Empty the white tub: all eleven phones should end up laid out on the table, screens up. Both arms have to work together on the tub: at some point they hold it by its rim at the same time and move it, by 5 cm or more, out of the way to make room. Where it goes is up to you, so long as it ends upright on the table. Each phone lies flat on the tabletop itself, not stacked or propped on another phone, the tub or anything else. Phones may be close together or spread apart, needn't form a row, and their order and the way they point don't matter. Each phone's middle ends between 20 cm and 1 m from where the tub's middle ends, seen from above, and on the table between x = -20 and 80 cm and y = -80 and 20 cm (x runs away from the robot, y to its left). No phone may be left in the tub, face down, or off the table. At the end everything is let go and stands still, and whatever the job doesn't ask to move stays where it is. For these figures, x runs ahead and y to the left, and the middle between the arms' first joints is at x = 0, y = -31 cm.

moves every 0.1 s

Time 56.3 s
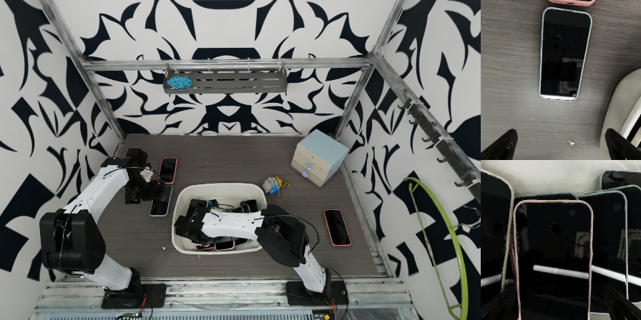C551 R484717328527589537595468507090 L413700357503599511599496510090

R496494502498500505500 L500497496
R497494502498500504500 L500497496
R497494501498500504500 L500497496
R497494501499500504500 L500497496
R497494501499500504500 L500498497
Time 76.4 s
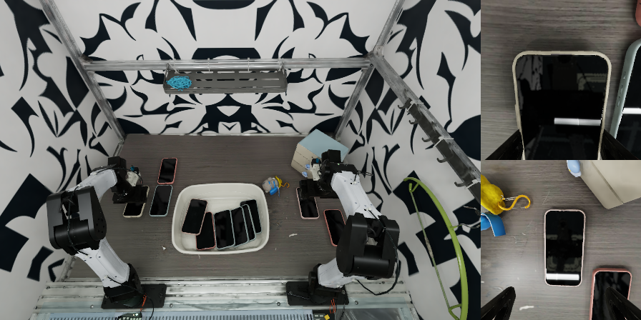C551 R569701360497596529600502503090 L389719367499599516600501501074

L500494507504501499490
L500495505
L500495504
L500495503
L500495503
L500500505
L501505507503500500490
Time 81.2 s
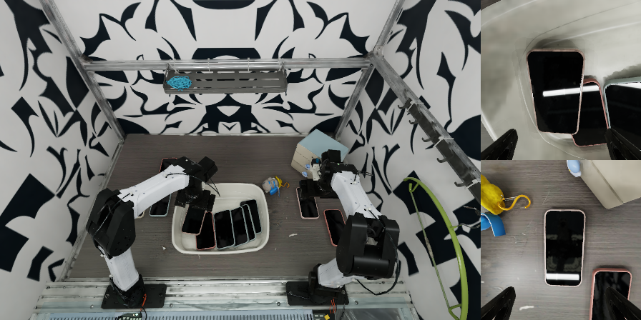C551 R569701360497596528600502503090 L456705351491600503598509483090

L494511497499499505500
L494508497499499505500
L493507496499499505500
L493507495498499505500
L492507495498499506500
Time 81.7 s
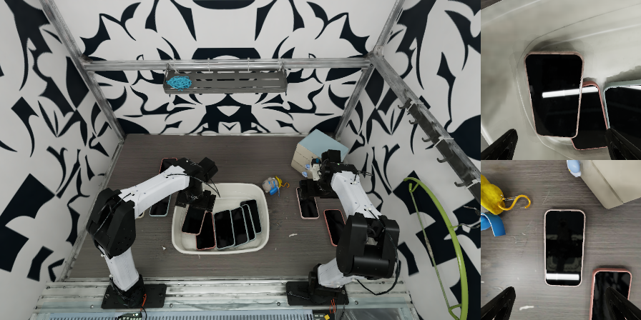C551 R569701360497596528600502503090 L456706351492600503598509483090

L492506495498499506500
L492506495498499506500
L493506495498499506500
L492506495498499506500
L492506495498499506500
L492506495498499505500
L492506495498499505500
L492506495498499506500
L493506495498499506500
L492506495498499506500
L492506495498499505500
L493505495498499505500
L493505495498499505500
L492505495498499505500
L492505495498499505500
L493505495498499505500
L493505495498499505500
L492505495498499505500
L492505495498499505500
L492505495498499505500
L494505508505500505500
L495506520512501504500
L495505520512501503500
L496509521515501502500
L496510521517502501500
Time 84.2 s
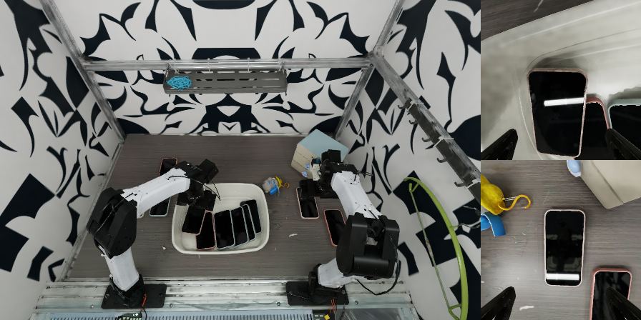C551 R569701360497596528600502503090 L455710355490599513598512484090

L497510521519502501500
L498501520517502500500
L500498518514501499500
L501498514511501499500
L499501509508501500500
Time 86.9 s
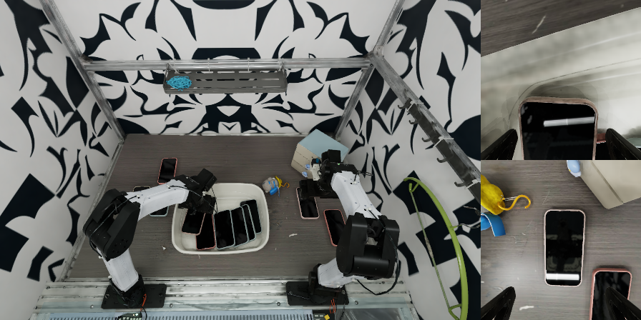C551 R569701360497596528600502503090 L455718360492596528598513484090

L496494502
L496494502
L497495501
L497495501
L497495501
L497494501
L498494501
L498499503
L498504505
L497507505
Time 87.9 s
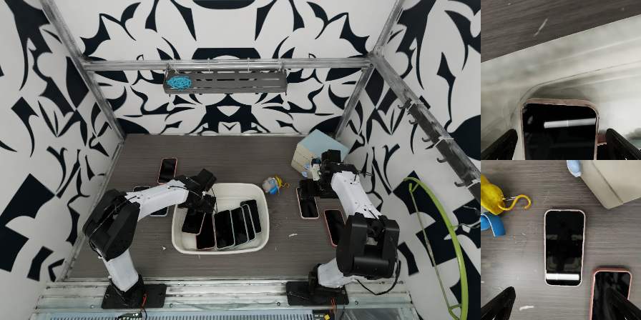C551 R569701360497596528600502503090 L455718361492595530598513484090

L497510504
L498513502500501501500
L498516501499501501500
L500513501498502496494
L502509499498502492494
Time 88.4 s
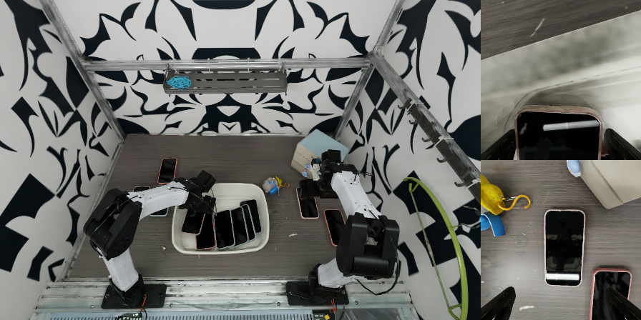C551 R569701360497596528600502503090 L455721361494595530598511484087

L501504499498501491494
L500499498499501492500
L501498498500501494500
L501497498500501496500
L500497499
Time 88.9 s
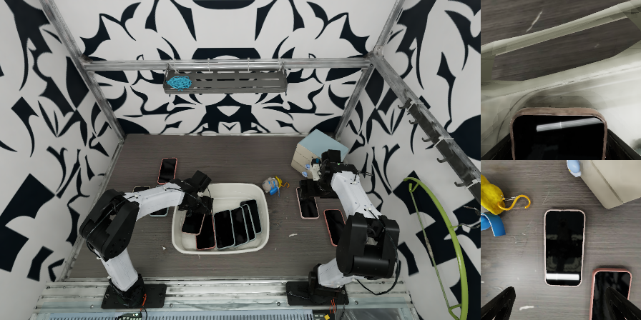C551 R569701360497596528600502503090 L454723361501596529599504483083

L500497499
L499497500
L499497500500501499478
L499497500500501499478
L500497499500501499483
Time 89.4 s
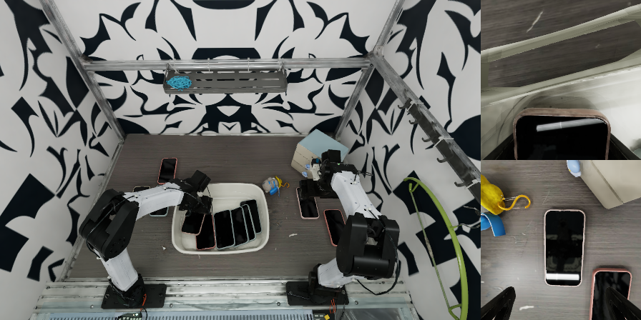C551 R569701360497596528600502503090 L454723361501596529599504483078

L500497499500501499483
L500497499500501499483
L502481499
L504465498
L506442499501500499490
L506424502502498498490
L495421496502497498490
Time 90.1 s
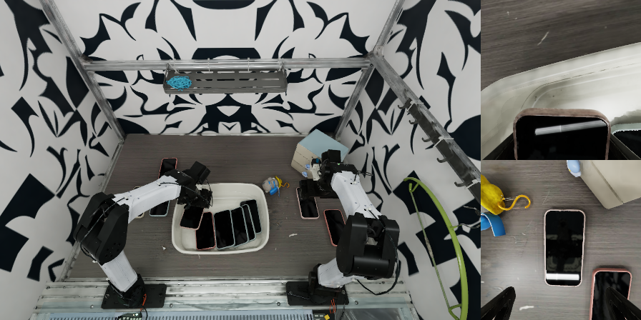C551 R569701360497596528600502503090 L455708363502596530599503484078

L481427485500496499490
L465453473498495501490
L458472469497495501490
L455486470497495501490
L469494478497498501490
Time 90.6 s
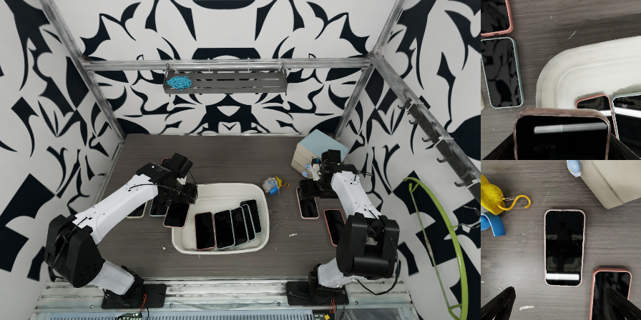C551 R569701360497596528600502503090 L443693355500595530600503491078

L473496480498499500490
L472497481
L465497477500499498490
L473494484
L475495485501500499490
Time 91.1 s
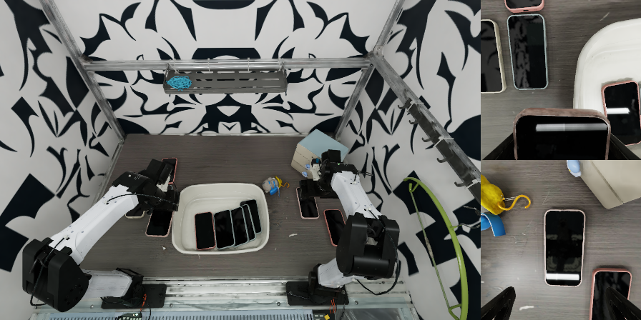C551 R569701360497596528600502503090 L429693348498596529600503496078

L474499483501501499490
L467502478500500499490
L475499484
L482508488501501498490
L484521489
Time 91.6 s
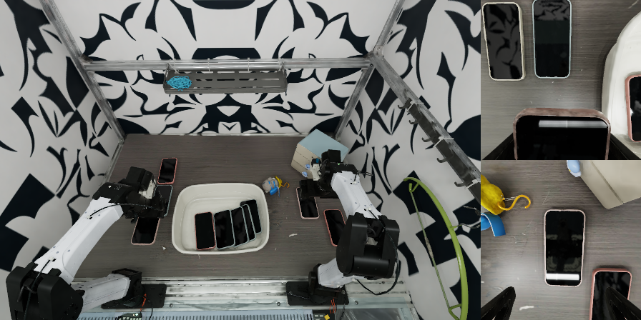C551 R569701360497596528600502503090 L418695341498596528600503499078

L481531487500501498490
L487531494
L497527504505502498490
L503524510506502498490
L504519512506501498490
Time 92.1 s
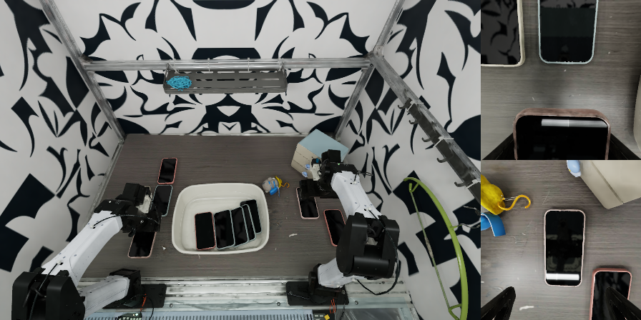C551 R569701360497596528600502503090 L412710335497597524600503501078

L504514512506501498490
L504512511505501498490
L503510509504501498490
L503509508503501498490
L504508507503501498490
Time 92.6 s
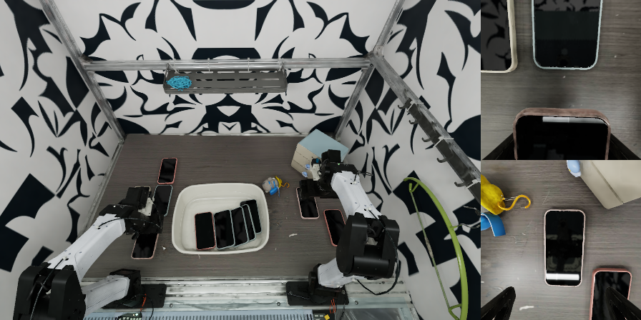C551 R569701360497596528600502503090 L413715337497596527600503501078

L503508507
L503508506
L503507506
L503504505
L503502505
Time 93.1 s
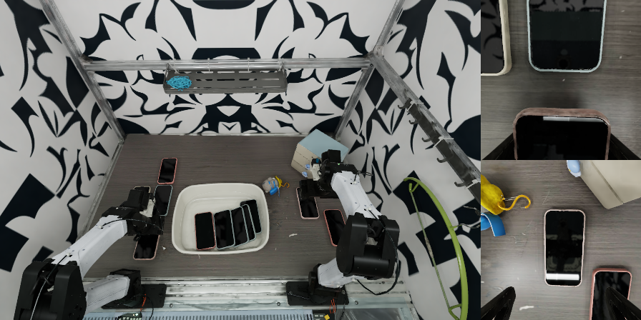C551 R569701360497596528600502503090 L413718337497596528600502501078

L503500505
L503499504
L503500504
L503500503
L503500503
L503500503
L503500503
L503500503
L503500503
L503500503
L502500502
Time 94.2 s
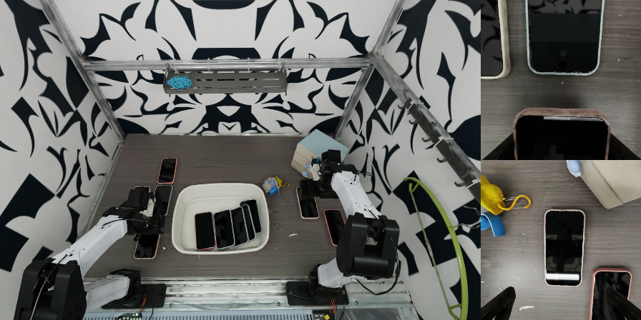C551 R569701360497596528600502503090 L413718338498596529600502501078

L502499502
hold
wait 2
L501504504
L501509507503500500490
L502513506
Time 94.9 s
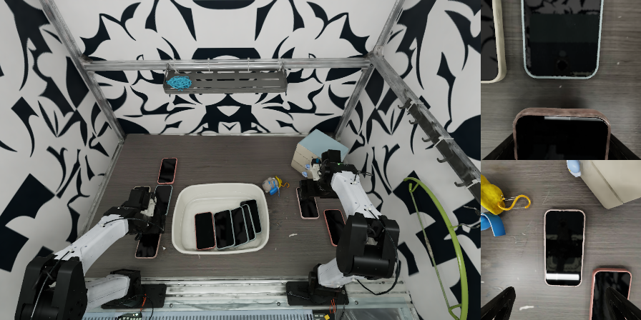C551 R569701360497596528600502503090 L413720338499596529600501501078

L501514503
L501512502501500500490
L501510502
L501506501500500500514
L500503500500500500514
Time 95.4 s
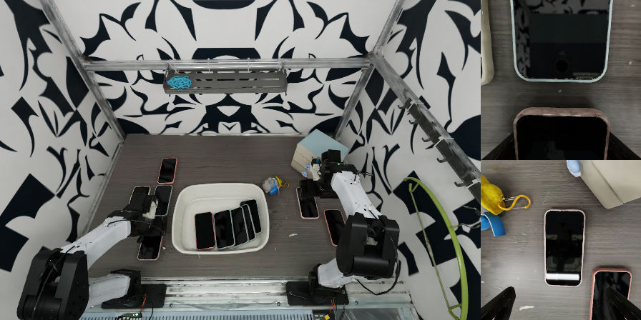C551 R569701360497596528600502503090 L413724339499595530600501500084

L500502498499500500512
L500503497
L500491497
L500480497
L504459498499499501500
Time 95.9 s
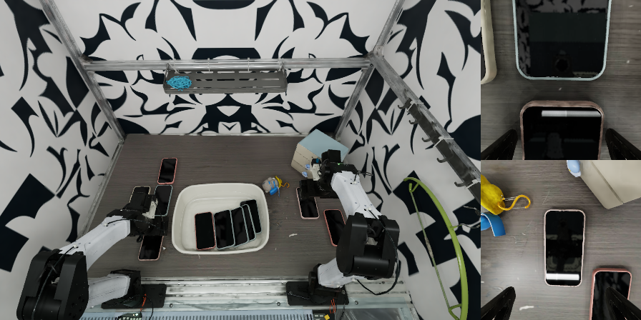C551 R569701360497596528600502503090 L414722339499596529600501500090

L507442500500498502500
L516436498499496503500
L520440493496493504500
L525460489493491505500
L526477489493489506500
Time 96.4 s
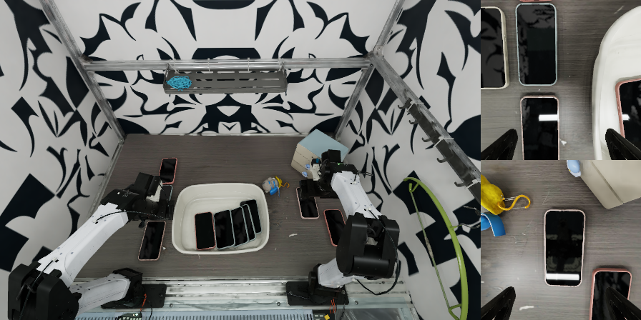C551 R569701360497596528600502503090 L426697343500594534600500498090

L526490490493489507500
L527495494495488508500
L529494500498488507500
L530495504500487507500
L530497505500488506500
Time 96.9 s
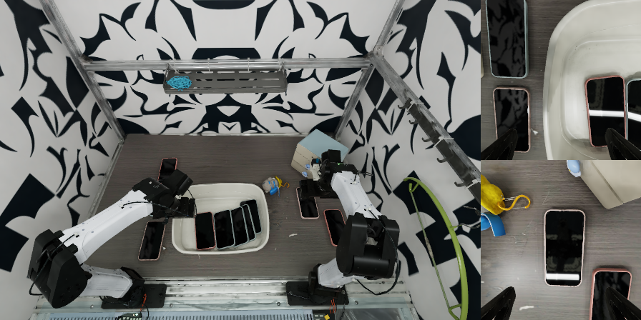C551 R569701360497596528600502503090 L443696343494596528600505503090

L531497505501488506500
L531497505501489506500
L527503505501490506500
L520509504501491506500
L512512502501492506500
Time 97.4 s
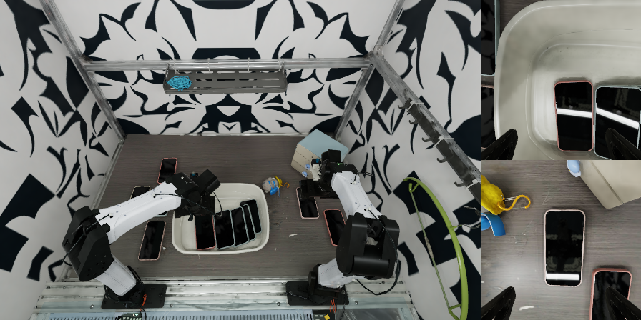C551 R569701360497596528600502503090 L457699345489596526599508510090

L509510503502493506500
L508505504503495504500
L504505505503496503500
L500505504503496503500
L498507504503497503500
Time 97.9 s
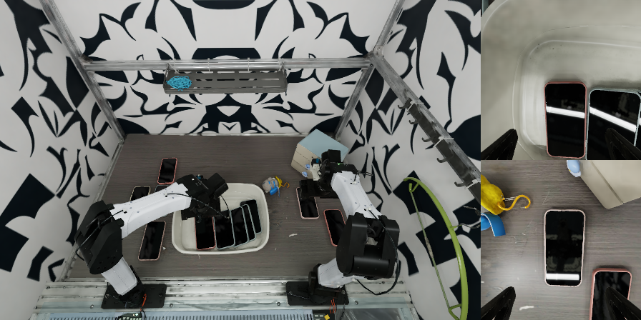C551 R569701360497596528600502503090 L461703346488596526599509514090

L496509502502498504500
L495511501502498505500
L493513499501498505500
L493512499501498505500
L493509499501498505500
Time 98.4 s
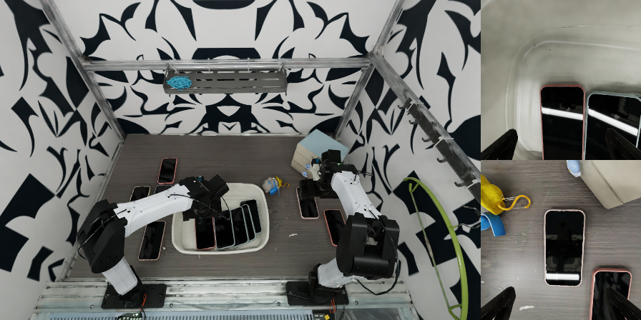C551 R569701360497596528600502503090 L462705346488595527599508514090

L493506499501498505500
L493504499500499505500
L492504498500499506500
L492504498500499506500
L492504498500499506500
L492503498500499506500
L492503498500499505500
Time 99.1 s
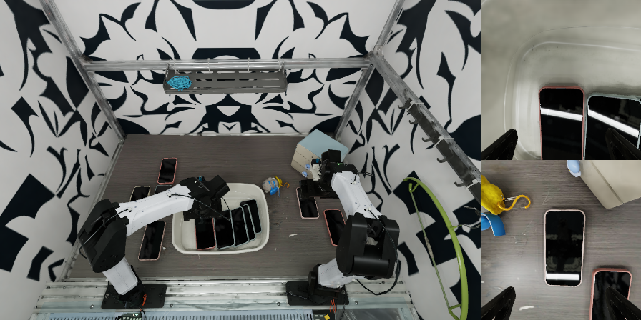C551 R569701360497596528600502503090 L462706347488595528599509515090

L492502498500499505500
L493502498500499504500
L493502497500499504500
L493502497500499504500
L493502497500499504500
L493502497500499504500
L493502497500499504500
L493502497500499504500
L494502497500499504500
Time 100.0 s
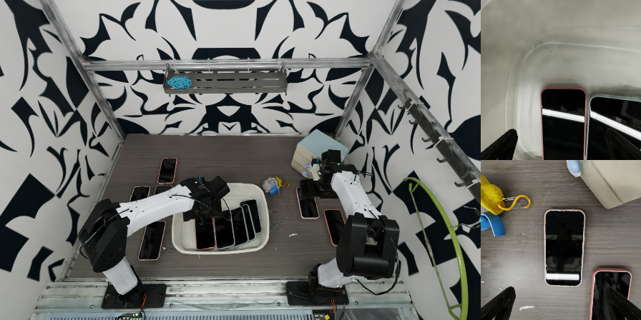C551 R569701360497596528600502503090 L461706346486595528598510515090

L495501498499499503500
L496501498
L497501499
L498500500
L498500500
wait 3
L497501510
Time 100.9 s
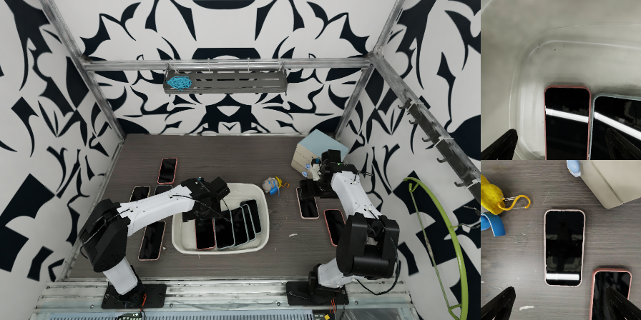C551 R569701360497596528600502503090 L461707346484595527598512515090

L496501521
L497506525
L498508526501501500500
L501509522
L504507520502503499500
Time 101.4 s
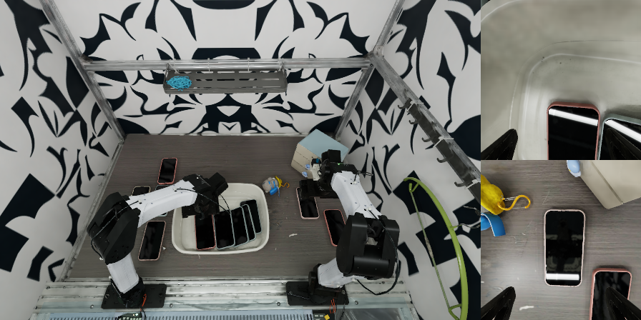C551 R569701360497596528600502503090 L458712352480595525597516517090

L505503517503502498500
L505502514503502498500
L506502511503502498500
L505504509503502498500
L504507508502501498500
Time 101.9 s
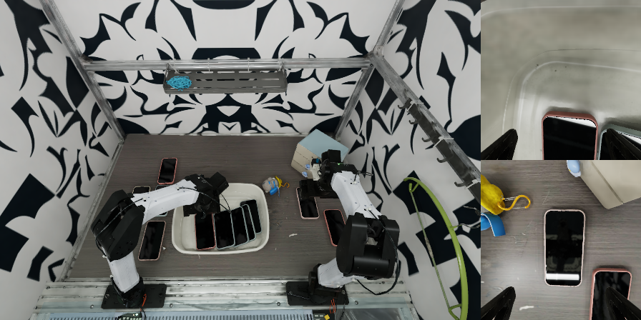C551 R569701360497596528600502503090 L459714354481595526598515516090

L503508507
L501509505
L500507504
L500504504
L500502504
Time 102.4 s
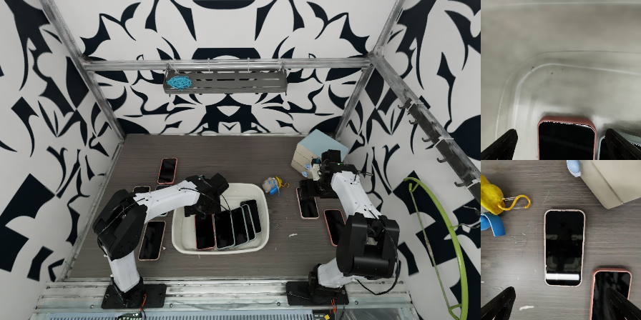C551 R569701360497596528600502503090 L459715355481595527598515516090

L500502503
L500502503
L500502503
L500502503
L500502503
L500502503
L499502503
L499502502
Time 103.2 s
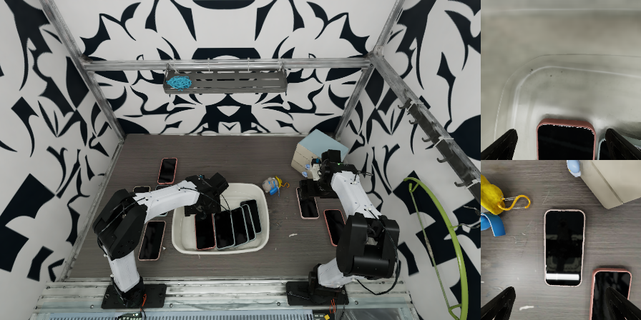C551 R569701360497596528600502503090 L459716355482595527598514516090

hold
hold
hold
hold
L502506501
L503512502501500499500
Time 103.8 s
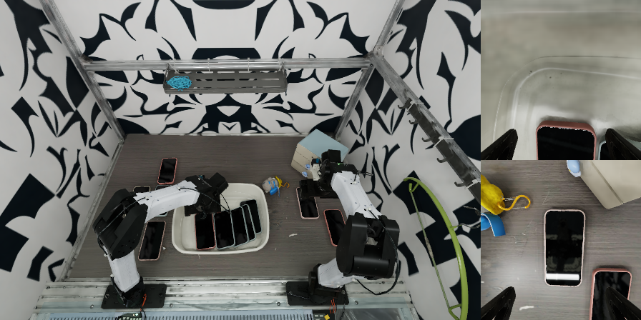C551 R569701360497596528600502503090 L459717356482595527598514516090

L502516502
L501515501500500499500
L502510501
L501506501500500500500
L498504497
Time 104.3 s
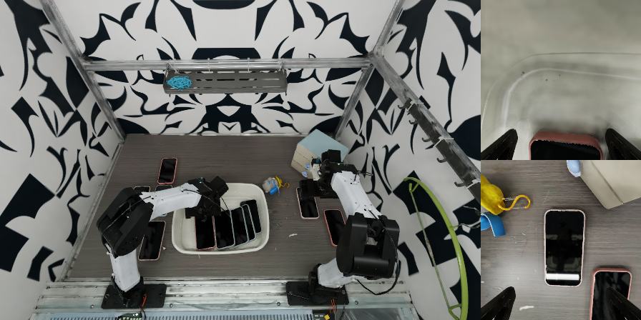C551 R569701360497596528600502503090 L459722356482594527598514516090

L495504494499501500500
L489503491
L484503489
L484503489497501501500
L488503485496499500500
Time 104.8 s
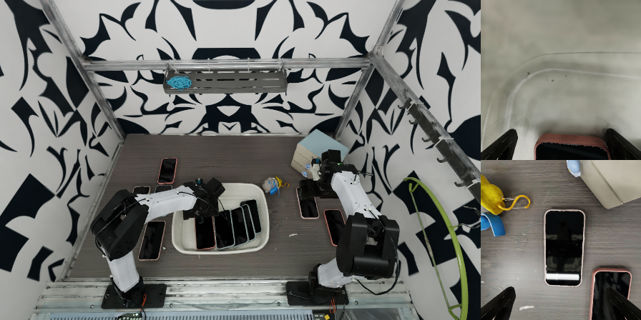C551 R569701360497596528600502503090 L457722355484594530598511516090

L493503483497497499500
L494503480497496498500
L495502477496495498500
L494502476495494498500
L495502475495495498500
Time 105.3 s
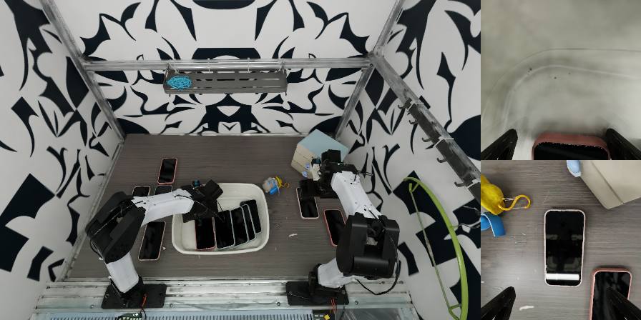C551 R569701360497596528600502503090 L457723354487594532597506522091

L496501474495495497500
L497501476494497498500
L497500479494499499500
L497500482494500500500
L497500483494500500500
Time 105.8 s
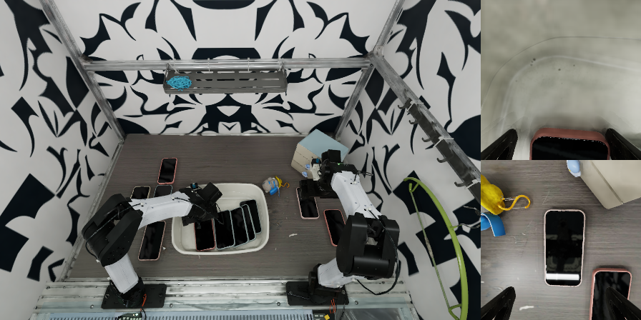C551 R569701360497596528600502503090 L456723352489594532597503525091

L497500483494500501500
L497500483494501501500
L497500483494501501500
L497500483494501501500
L497500483494501501500
L497500483494501501500
L497500483494501501500
L497500483494501501500
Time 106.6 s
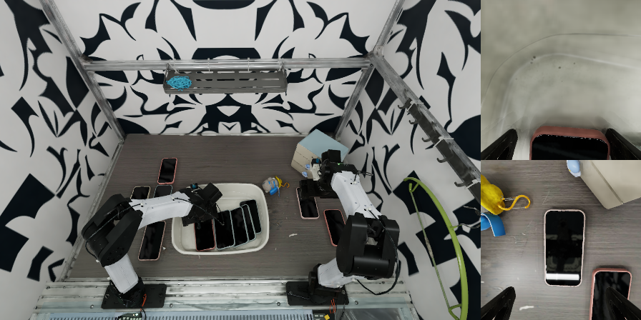C551 R569701360497596528600502503090 L457723351489594532597503525091

L497500485495501501500
L496500489496500501500
L496500493497500501500
L496500495
L496500496
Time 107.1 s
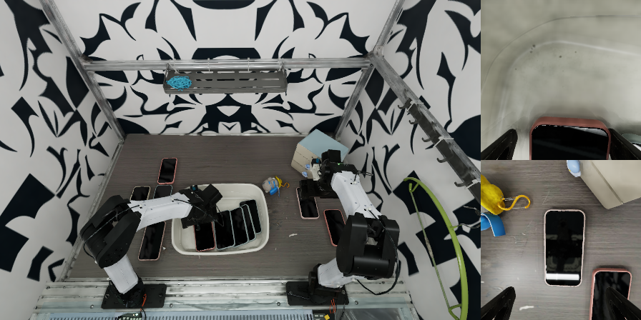C551 R569701360497596528600502503090 L457723349489595529597503525091

L496500496
L496500496
L496500497
L496500497
L496500497
L496500497
L497500498
L497500499
L498500500
L498500500
L498499499
L499499499
L500498500
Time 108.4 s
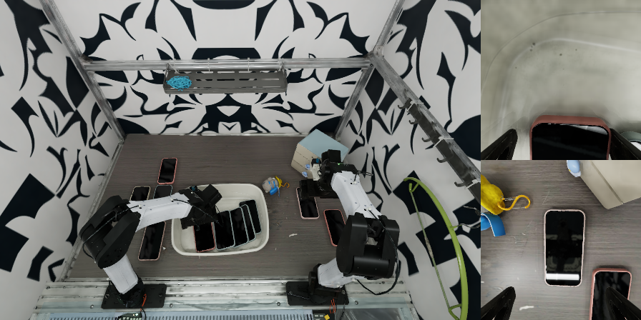C551 R569701360497596528600502503090 L456723348489595528597504525091

L501498501
L501501500
L500503500
L500503500500500501488
L500503500500500501488
L500503501500500502493
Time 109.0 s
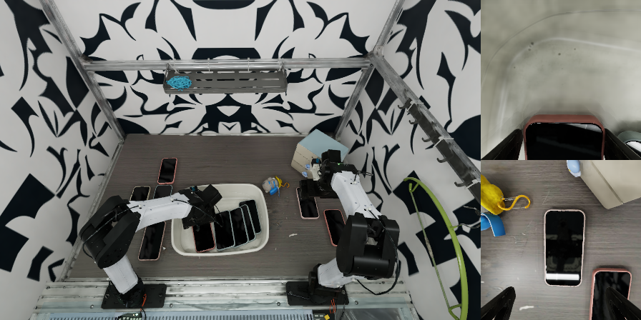C551 R569701360497596528600502503090 L456723348489596527597504525080

L500503501
L500503501
L500503501
L500503501500500501481
L500503501500500502481
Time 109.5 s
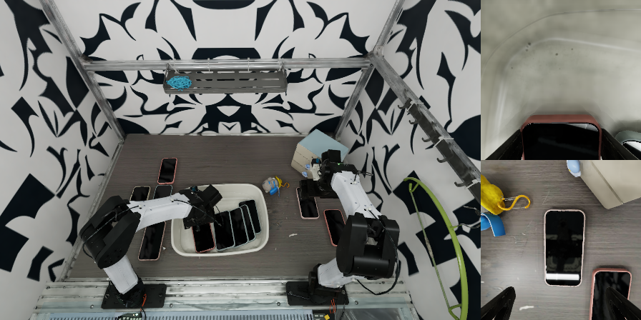C551 R569701360497596528600502503090 L457723347490596527597504525074

L499503502500500502487
L499503502500500501487
L499503502500500501487
L499488502
L499474502
L500459502
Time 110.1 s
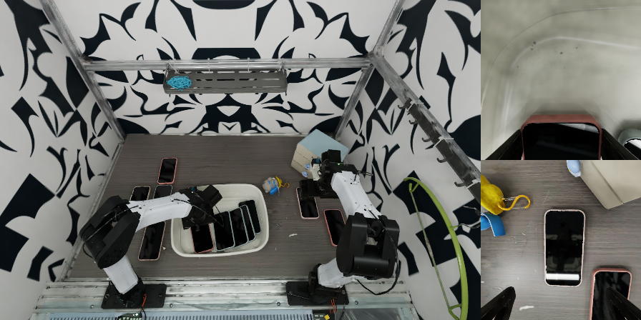C551 R569701360497596528600502503090 L455722346486596524597508525074

L504447506
L509439511505502496490
L507437515507503494490
L501439516507503494490
L496443516506503495490
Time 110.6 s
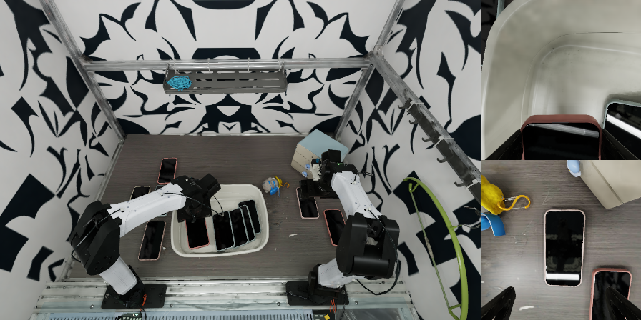C551 R569701360497596528600502503090 L453705345484596522597511522074

R492500497500499499500 L485454521506503495490
R484500495 L476463525507503494490
R478500492 L470471527507504494490
R468499488500499497500 L469476528508505494490
R463497486500500496500 L470482528508507494490
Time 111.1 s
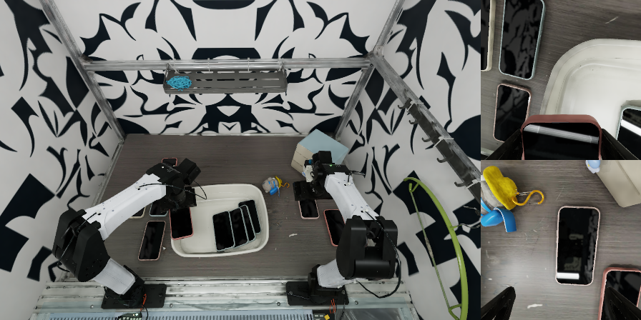C551 R561702358498596528600500507090 L439696350485597520597511522074

R459496485500501496500 L469487529508507495490
R474498487499503497500 L483487527509507495490
R476500485499504496500 L485486531511507494490
R474500483499504495500 L482485533512507494490
R465499481499502494500 L474485536512507494490
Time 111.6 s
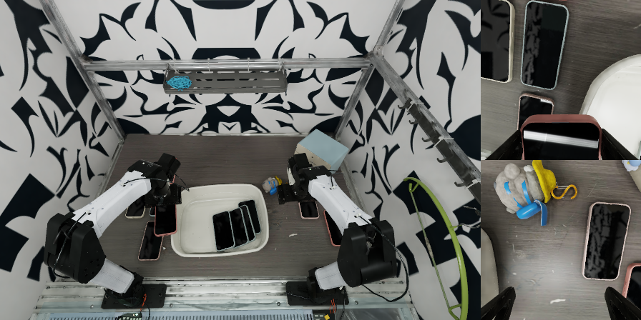C551 R546701354501596528599496510090 L426697353486598517598511517074

R473499484499502496500 L479484534513505495490
R477498486499504495500 L480485534513507495490
R475497487500504495500 L478486536513507495490
R466496487500503494500 L471487538514507495490
R473497491500502495500 L477487536514505497490
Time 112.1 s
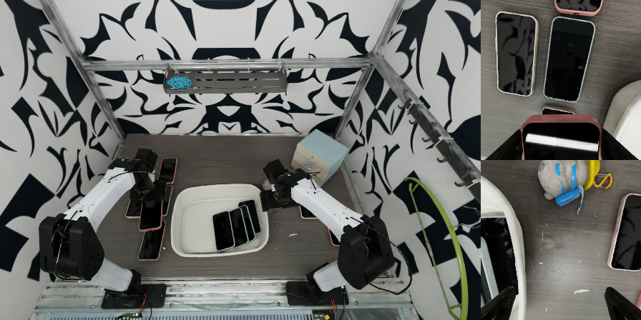C551 R532701349504596527599492514090 L413697357490598517599508515074

R475497492500504495500 L478490537514507498490
R474497490500504494500 L476492539513508498490
R466496488500502493500 L468495541512507498490
R474497490500502494500 L472494539512505499490
R476498490500503494500 L473493542514506499490
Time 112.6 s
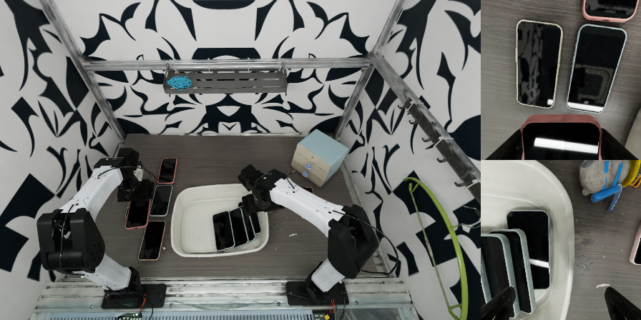C551 R518700345508596526598487516090 L401700359492599515599506512074

R475498490500503493500 L471491545516507499490
R467497489500502492500 L465493548516506499490
R474498490500501494500 L469491545516505501490
R477498489500502493500 L469490546516506502490
R477497488500502492500 L466490547516506502490
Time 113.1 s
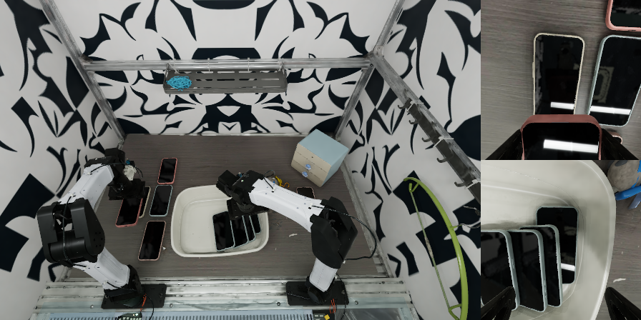C551 R505700341512596525597483517090 L391704363495599515600504507074

R469496488501502492500 L460492549516506501490
R476499488501501493500 L465491544515504502490
R479499487500502492500 L464491544515505503490
R478498488500502492500 L463491545515505503490
R469497488501501492500 L457493547515505502490
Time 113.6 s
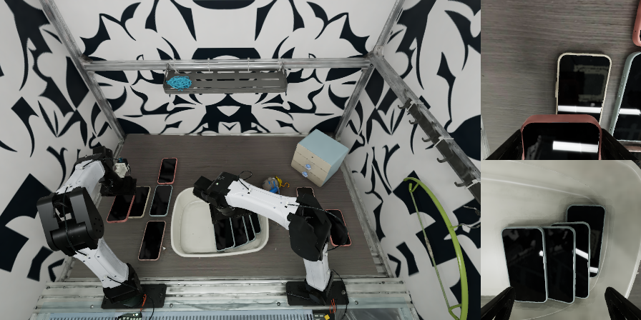C551 R490699338515596525596480518090 L380708369498599516600501504074

R478499488501500492500 L462492541515504503490
R483505487500500492500 L464496539515504504490
R489509490500501491500 L469497539515504504490
R487512492501501492500 L469499541515504504490
R488512492501501492500 L469499541515503504490
